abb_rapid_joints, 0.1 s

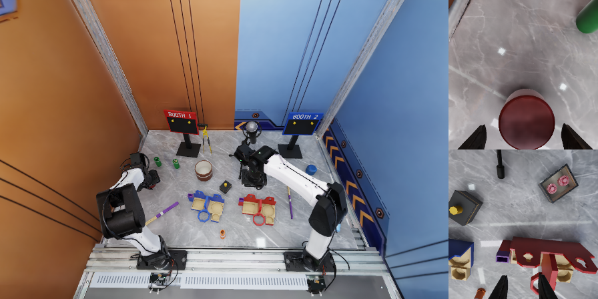R joints 42 105 96 -76 4 44, 276 -72 151, 12 1 -99, -4 -100 -1, 30. L joints 19 95 57 -30 -4 -10, 337 438 48, 33 19 -93, 50 -87 0, 71. Camera -122 41 892, 63 1 -78, 1 -100 -1
T_ROB_R: MoveAbsJ [42.1,104.7,95.5,-75.7,4.0,44.3], vmax, fine, tool0;
T_ROB_R: g_MoveTo 29.7;
T_ROB_L: MoveAbsJ [19.2,95.3,56.9,-30.1,-4.2,-10.0], vmax, fine, tool0;
T_ROB_L: g_MoveTo 71.5;

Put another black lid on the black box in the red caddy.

T_ROB_R: MoveAbsJ [40.1,99.3,89.3,-74.5,6.2,47.9], vmax, fine, tool0;
T_ROB_R: g_MoveTo 29.9;
T_ROB_L: g_MoveTo 71.1;
